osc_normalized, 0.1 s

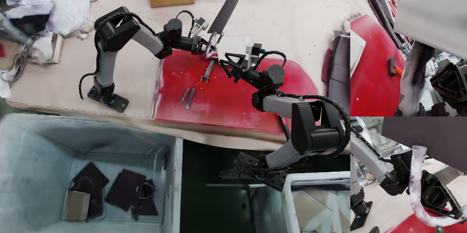R 293 -50 199, 15 98 9, 94 -12 -32, 50. L 361 20 139, 23 -97 -2, -44 -13 89, 14. Camera -188 -77 826, 28 15 -95, 44 -90 -1

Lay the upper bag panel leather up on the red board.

[0.020, 0.052, 0.005, -0.011, 0.006, -0.007, -0.04, -0.001, 0.002, 0.003, 0.001, 0.001, -0.012, 1.00]
